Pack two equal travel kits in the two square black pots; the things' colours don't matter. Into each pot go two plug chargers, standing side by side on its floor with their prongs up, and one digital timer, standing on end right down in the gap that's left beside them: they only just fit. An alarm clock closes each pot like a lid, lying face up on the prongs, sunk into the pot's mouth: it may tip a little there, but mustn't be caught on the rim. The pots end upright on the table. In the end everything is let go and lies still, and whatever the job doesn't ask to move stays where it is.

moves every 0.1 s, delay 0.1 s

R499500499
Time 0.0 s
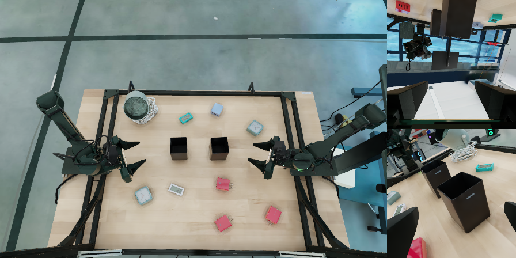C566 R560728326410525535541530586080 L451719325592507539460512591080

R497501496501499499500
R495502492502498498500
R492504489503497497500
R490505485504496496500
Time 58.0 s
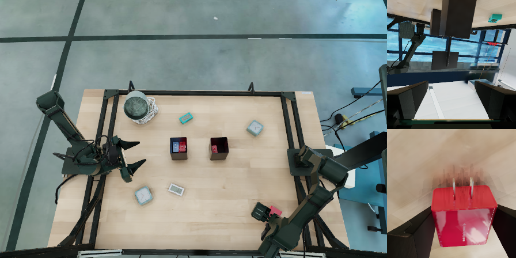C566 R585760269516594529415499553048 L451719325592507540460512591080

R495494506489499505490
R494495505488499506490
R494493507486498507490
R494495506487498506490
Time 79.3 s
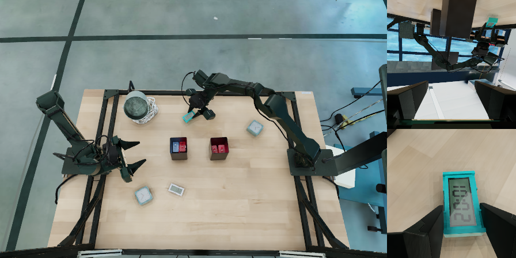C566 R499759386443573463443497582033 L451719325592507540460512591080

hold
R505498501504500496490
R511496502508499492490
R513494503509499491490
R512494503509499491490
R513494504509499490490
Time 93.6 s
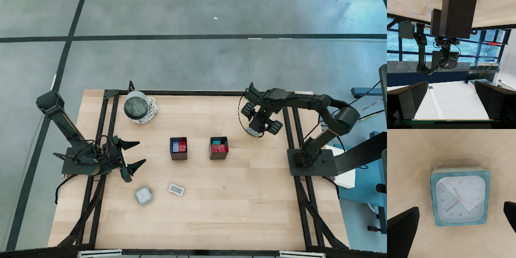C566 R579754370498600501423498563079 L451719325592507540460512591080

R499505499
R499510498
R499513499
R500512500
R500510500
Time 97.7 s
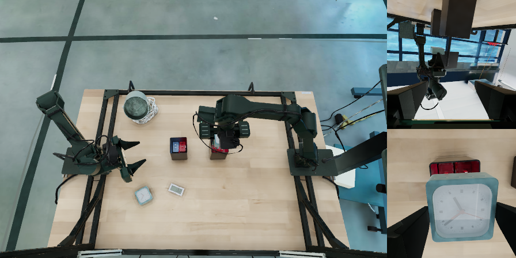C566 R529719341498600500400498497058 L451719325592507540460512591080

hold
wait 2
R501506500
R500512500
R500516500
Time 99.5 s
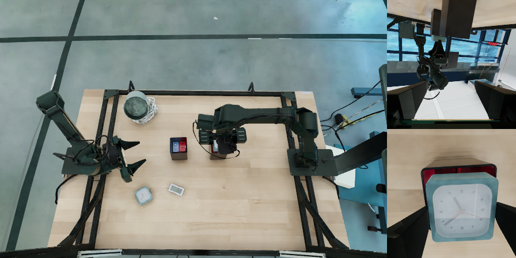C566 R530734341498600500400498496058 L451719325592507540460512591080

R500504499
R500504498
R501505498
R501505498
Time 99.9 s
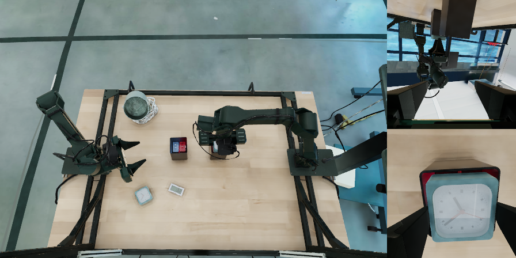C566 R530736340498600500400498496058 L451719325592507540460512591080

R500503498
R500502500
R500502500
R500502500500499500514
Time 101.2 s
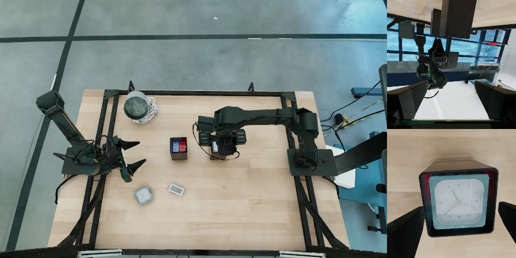C566 R530735340498600500400498496068 L451719325592507540460512591080

hold
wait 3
R500498501499501501500
R502496502496506503500
R504492505491513506500
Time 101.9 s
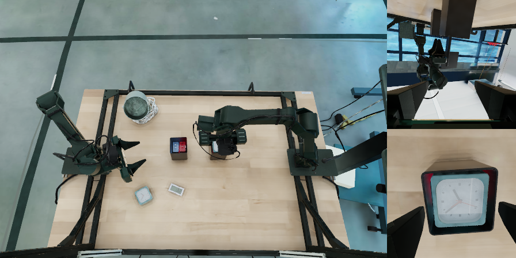C566 R530735340497600499400497497068 L451719325592507540460512591080

R506488507487519509500
R507485509483524512500
R509481509480527515500
R511477511478529516500
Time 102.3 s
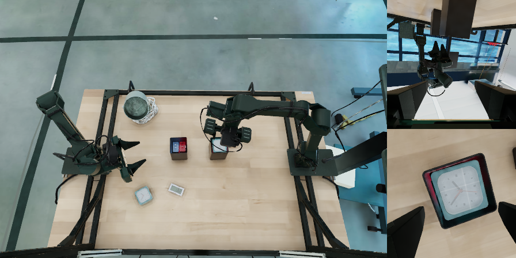C566 R533730343481597483405486527068 L451719325592507540460512591080

R514473510476528517500
R516471509475527518500
R518470507475525519500
R521471506475523518500
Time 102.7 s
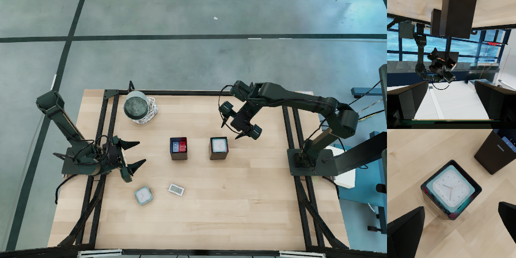C566 R539720347449580468428480567068 L451719325592507540460512591080

R523471504476520518500
R523474501478516517500
R522478500482512516500
R521482498485508514500
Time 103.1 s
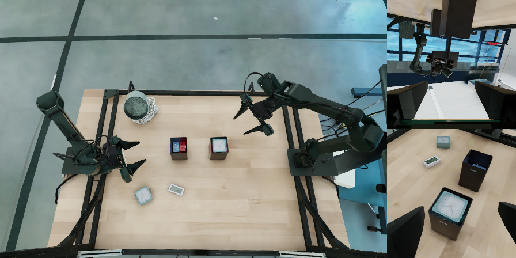C566 R548710348422552465454490588068 L451719325592507540460512591080

R518486497487506511500
R514490496491504508500
R508495497495502504500
R504498499
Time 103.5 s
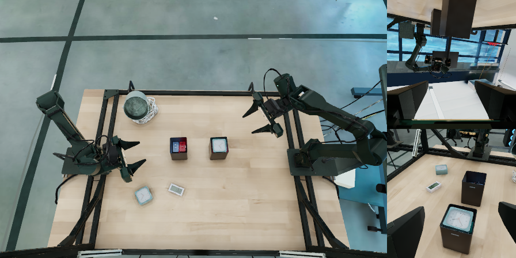C566 R554705347413535465462499593068 L451719325592507540460512591080

hold
hold
hold
hold
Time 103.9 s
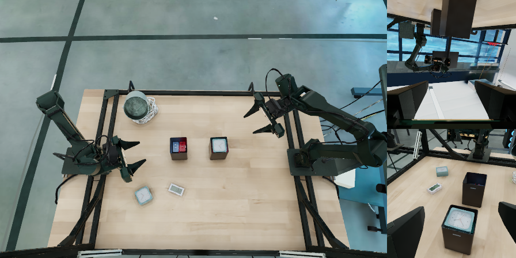C566 R555704346413534465463500593068 L451719325592507540460512591080

L501500499
L504500496502502502500
L508501492504505505500
L512502487506507508500
L516505483507509510500
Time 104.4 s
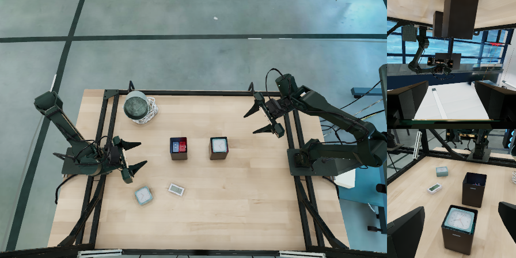C566 R555704346413534465463499593068 L453719323593510536463508593080

L519507480508511512500
L521511478509513514500
L522515476508514515500
L523519477507514517500
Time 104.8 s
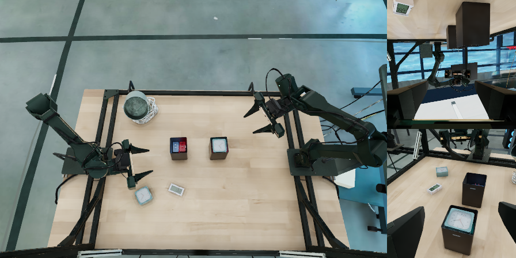C566 R555704346413534465463499593068 L461723315595523523479492597080

L523523477506515518500
L523526477505516518500
L521530478503516519500
L519531480501515519500
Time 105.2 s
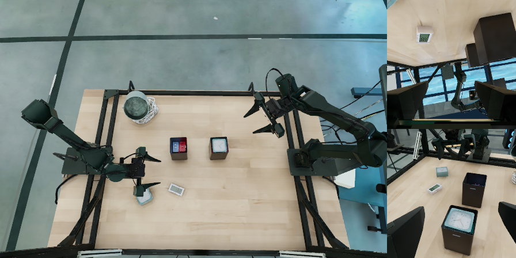C566 R555704346413534465463499593068 L469734306588546506503481598080

L518531482499514517500
L515531485498513516500
L512529487497513515500
L510526490496511513500
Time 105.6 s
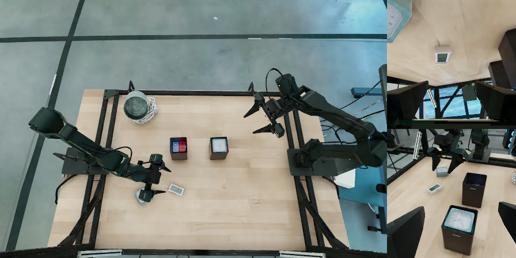C566 R555704346413534465463499593068 L475746300574566489526487596080

L508522492495509511500
L506518495496507509500
L504513496497506507500
L503508498498503504500
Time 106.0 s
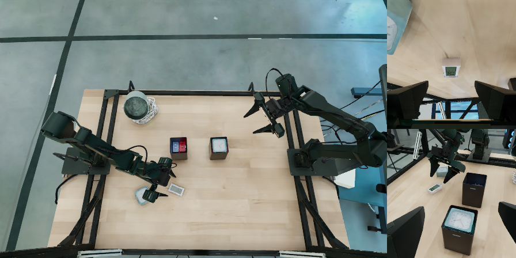C566 R555704346413534465463499593068 L478754297562575477538498593080

L502503498
hold
hold
hold
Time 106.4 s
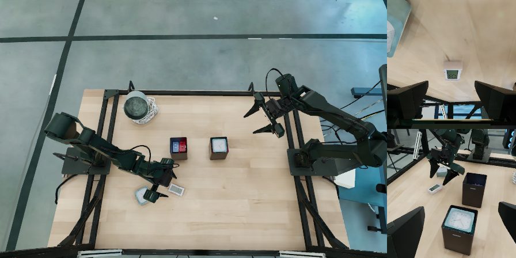C566 R555704346413534465463499593068 L478756296559576475540500592080

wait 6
L502505500500500500476
L503510499500500501476
L503510499500500501485
L503509500
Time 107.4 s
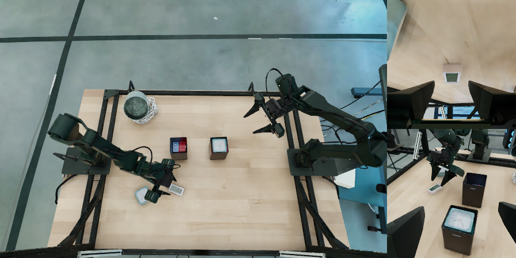C566 R555704346413534465463499593068 L479758296559577475539500592057

L502508500
L502508499
L501508499
L501507500
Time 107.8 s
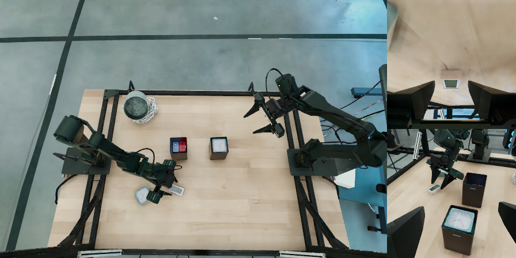C566 R555704346413534465463499593068 L480761296559577475539500592057

L501503500500500500460
L500500500501500499460
L499500500501500500460
L500500500500500500468
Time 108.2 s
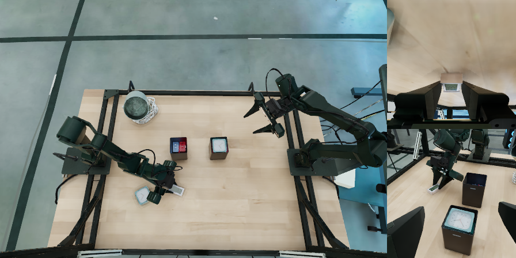C566 R555704346413534465463499593068 L480763296559577475539499592033

L500500500500500500468
L500500500500500500468
L500498500
L500495500
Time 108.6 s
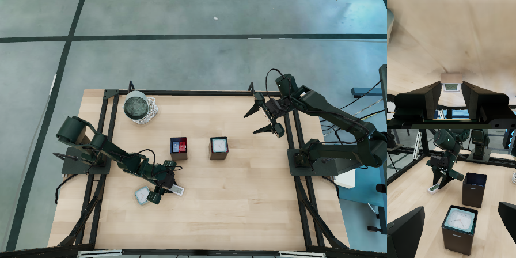C566 R555704346413534465463499593068 L480763296559577476539499592033

L499492497498496506490
L499490494496492513490
L499489492495490516490
L499489492495490516490
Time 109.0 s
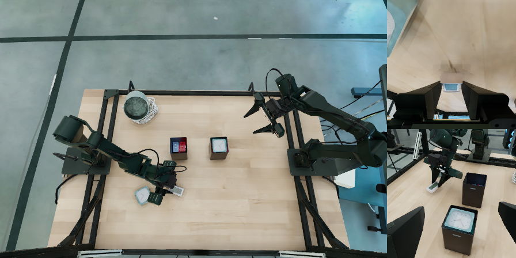C566 R555704346413534465463499593068 L480760295551583477532506595033

L499494496497494510490
L500498499500498503490
hold
hold
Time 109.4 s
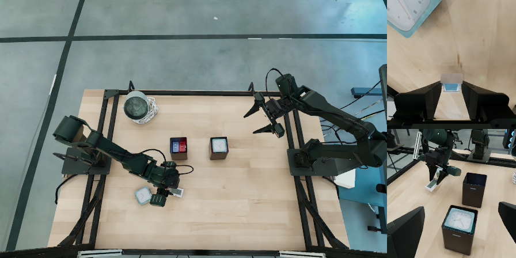C566 R555704346413534465463499593068 L480758293543587478524513596033

hold
hold
L499499497498496507490
L498496494496492514490
L499493492495489516490
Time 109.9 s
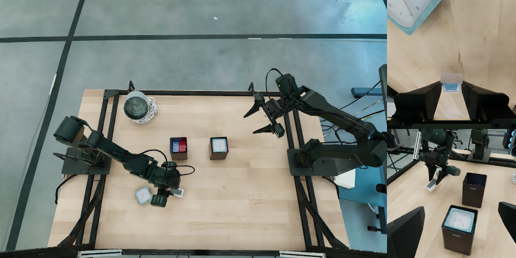C566 R555704346413534465463499593068 L480757293539589478520515597033

L498495492495490516490
L499495493495490516490
L498495492495490517490
L498495493496490517490
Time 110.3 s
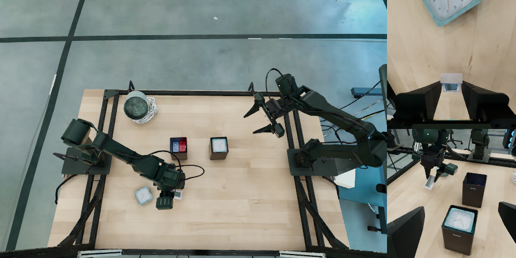C566 R555704346413534465463499593068 L479755289521595477501524597033

L498496492495490517490
L499496492495490516490
L498496492495490517490
L499496493496490517490
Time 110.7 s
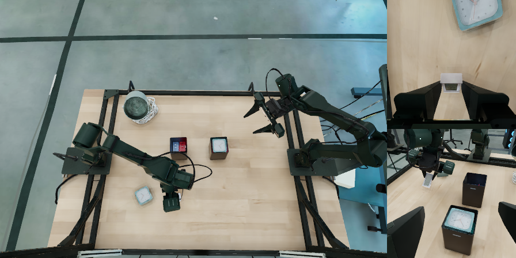C566 R555704346413534465463499593068 L478753286502596472482528594033

L498497492495490517490
L499496492495490516490
L498497492495489516490
L499497492496490517490
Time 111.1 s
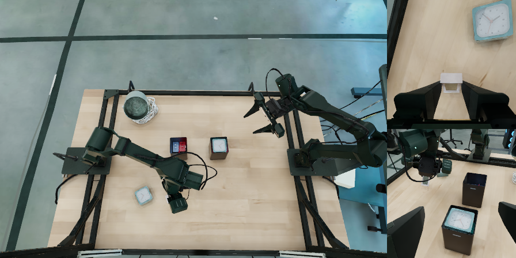C566 R555704346413534465463499593068 L478752283485593465462527589033

L499498492496490517490
L498498492495490517490
L498498493495489517490
L498499493496489517490
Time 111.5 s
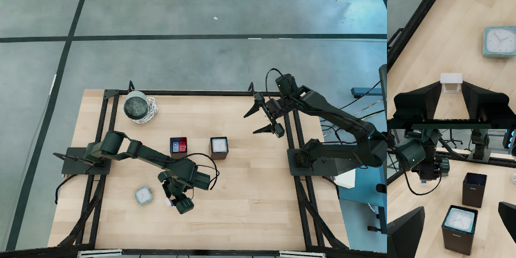C566 R555704346413534465463499593068 L477751280469585457444521580033

L498500492496490517490
L499502491495490517490
L499503491495490516490
L499504492496490516490
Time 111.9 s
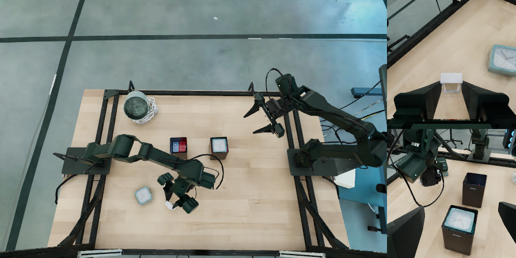C566 R555704346413534465463499593068 L477752277458573447430511570033

L500505492496490516490
L500503495497494510490
L500503498499498504490
L500505500
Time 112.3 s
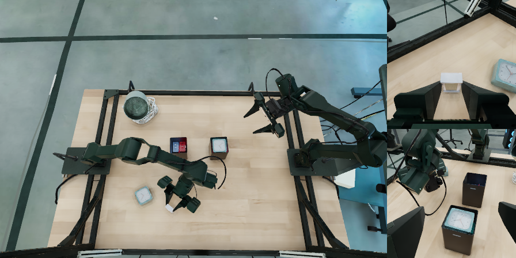C566 R555704346413534465463499593068 L476753274452563439421501562033

L500504500500500500514
L500502500500500499514
L500500500500500500512
hold
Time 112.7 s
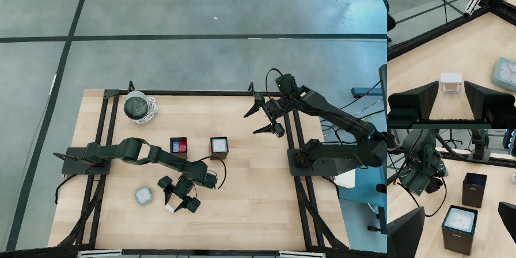C566 R555704346413534465463499593068 L476755274452563439421501562044

hold
hold
hold
L500499500506500495500
L500498500512499490500
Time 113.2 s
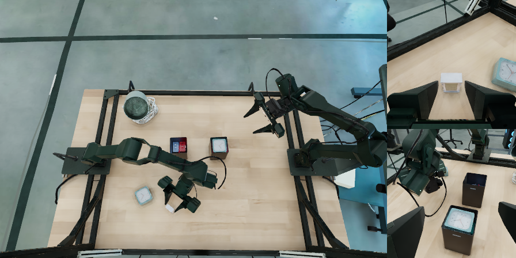C566 R555704346413534465463499593068 L476754274453564439421500562045

L500497499515499488500
L500497500515499489500
L500496500515500489500
L501497501515500488500
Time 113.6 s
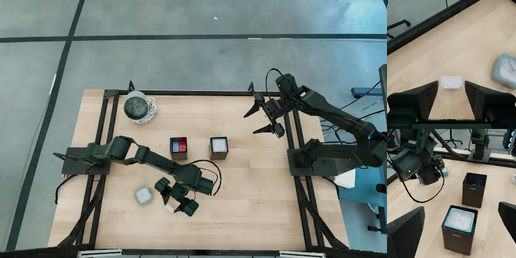C566 R555704346413534465463499593068 L476753274464581454421501562045

L501497501515500488500
L501497501515499488500
L501496501515499488500
L501496500515499489500
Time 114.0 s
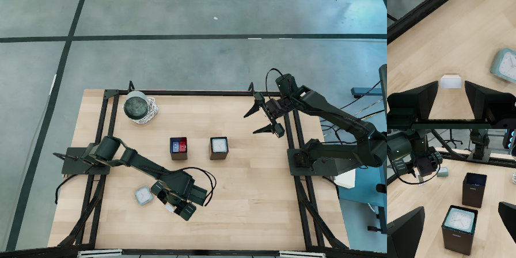C566 R555704346413534465463499593068 L476752275478594473422500562045

L501497500509499493460
L500498500503500497460
L500500501500500500468
L500500500499500500468
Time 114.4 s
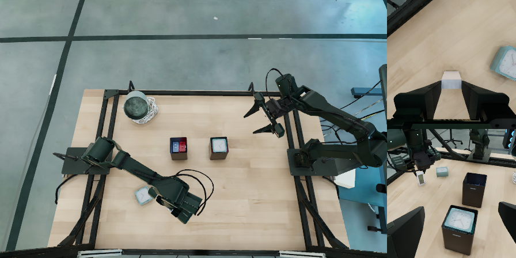C566 R555704346413534465463499593068 L477752275486598483421500562033

L500499500500500500468
L500494501
L500488501
L500491500
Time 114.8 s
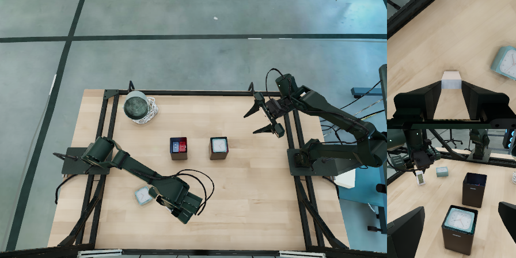C566 R555704346413534465463499593068 L477750274486597482421500562033

L500496499
hold
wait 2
L504496507499498500490
L513487524499492499490
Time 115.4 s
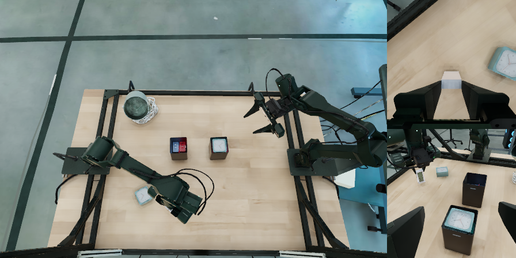C566 R555704346413534465463499593068 L477748275486597483421500562033

L522474546499483498490
L525463566499477498490
L521457581499473498490
L513454588499471498490
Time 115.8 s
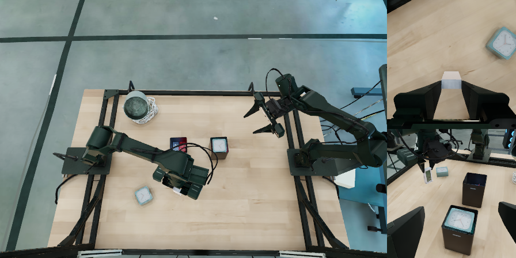C566 R555704346413534465463499593068 L485737295494598479409503541033

L503456586499472497490
L495461576499474497490
L490469558500480498490
L491480535500488499490
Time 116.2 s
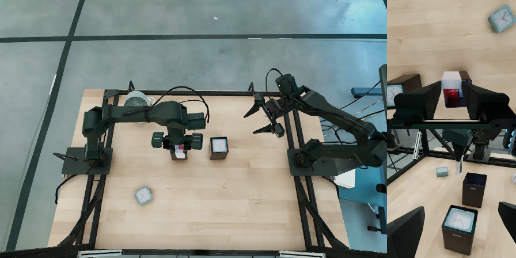C566 R555704346413534465463499593068 L486721327505597478400506505033

L496493513500495500490
L499499502
hold
hold
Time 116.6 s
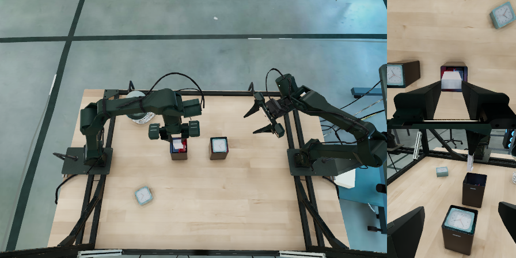C566 R555704346413534465463499593068 L485717333507597479400507497033

hold
L500507500499500502490
L500512501499500504490
L499516500499500505490
L499515500500500505490
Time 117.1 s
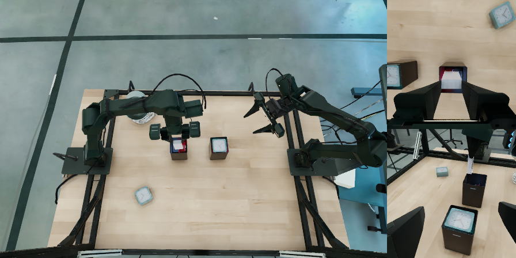C566 R555704346413534465463499593068 L485720333504597478400504497033

L500515500500500503490
L501515500
L500516499
L500510500
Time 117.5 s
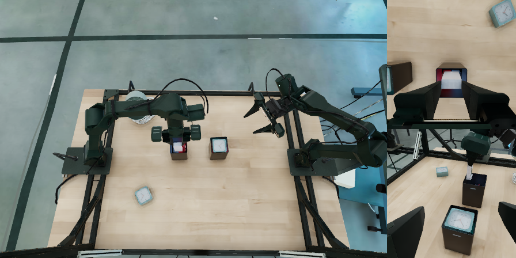C566 R555704346413534465463499593068 L485726333501597477400500497033

L499510499
L500512497
L500515495
L501515496
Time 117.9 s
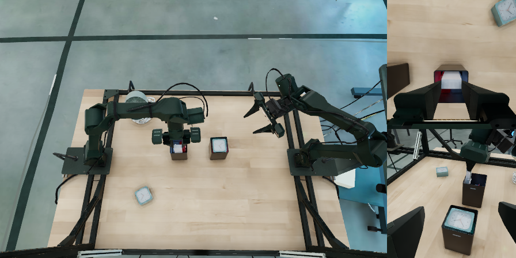C566 R555704346413534465463499593068 L484731332501597477400500497033

L500510497
L500510499
L501513500
L501515500
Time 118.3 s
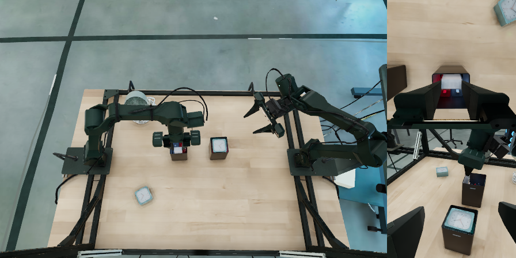C566 R555704346413534465463499593068 L484735332501597478400500497033

L500513500
L499513501
L500514501
L500515502
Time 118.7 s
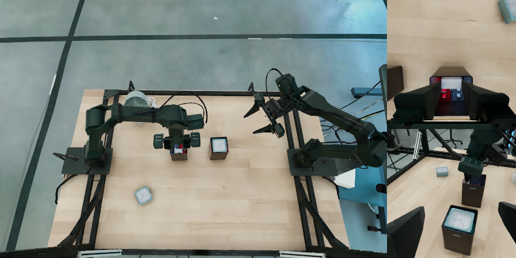C566 R555704346413534465463499593068 L485741332501597478400500497033

L500513501
L500510500
L500508500
L500505500
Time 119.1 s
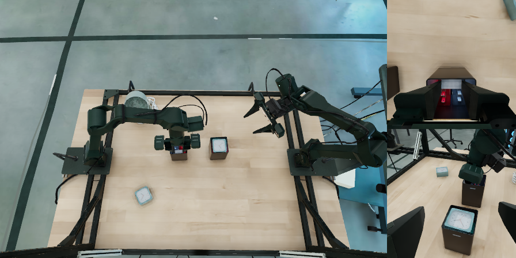C566 R555704346413534465463499593068 L485745332501597478400500497033

L499504500
L499502500500500500514
L500500500500500500506
hold
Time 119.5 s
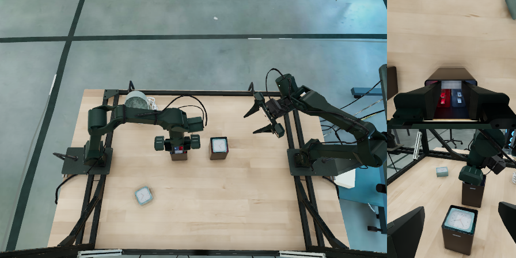C566 R555704346413534465463499593068 L485747332501597478400500497037

hold
hold
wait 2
L500495500
L499490500
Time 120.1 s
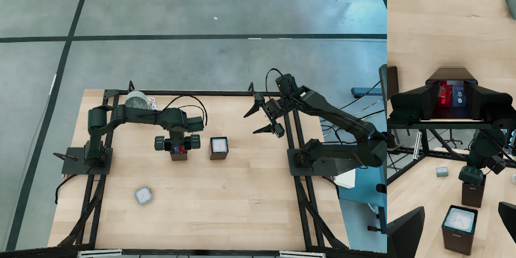C566 R555704346413534465463499593068 L485746332501597478400501497039

L500486500
L500486500
L500485500
L501485500
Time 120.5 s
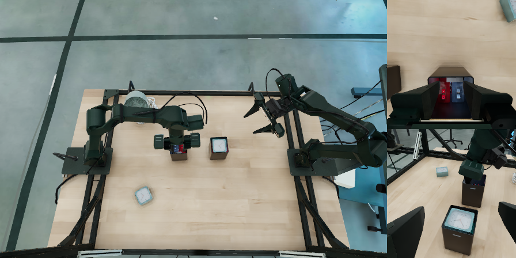C566 R555704346413534465463499593068 L484742332501597477400500497039

L500485500500500500540
L501486500500500500540
L500485500500500500529
L500485500500500499510
